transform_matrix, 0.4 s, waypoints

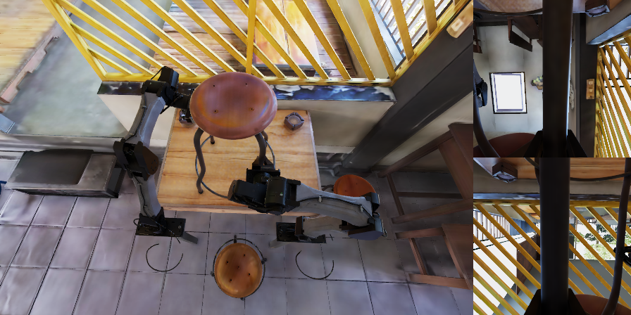R 188 -108 338, 93 -1 -37, 0 100 -3, 20. L 412 88 335, -1 -95 -30, 100 -2 2, 21. Camera -119 -40 942, 46 3 -89, 4 -100 -1
right matrix: -0.371 0.002 0.929 0.188 -0.025 1.000 -0.013 -0.108 -0.928 -0.028 -0.371 0.338; gripper: 0.020
left matrix: 0.027 1.000 -0.011 0.412 0.301 -0.019 -0.953 0.088 -0.953 0.022 -0.301 0.335; gripper: 0.021

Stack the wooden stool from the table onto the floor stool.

right matrix: -0.280 -0.007 0.960 0.184 -0.004 1.000 0.006 -0.113 -0.960 -0.002 -0.280 0.368; gripper: 0.000
left matrix: 0.084 0.996 -0.035 0.400 0.222 -0.053 -0.974 0.085 -0.971 0.074 -0.226 0.366; gripper: 0.000
